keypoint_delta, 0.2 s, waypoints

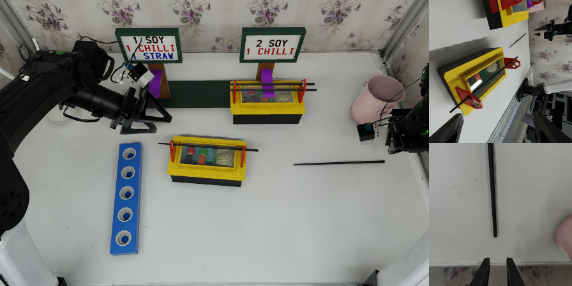R 434 640 349, 1 100 3, -1 -3 100, 17. L -128 551 361, 83 55 -7, 53 -82 -22, 80. Camera 717, 0 87 49, 100 0 0

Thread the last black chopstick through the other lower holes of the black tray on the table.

R503504498500499490499501499 L500500500502496499498503501
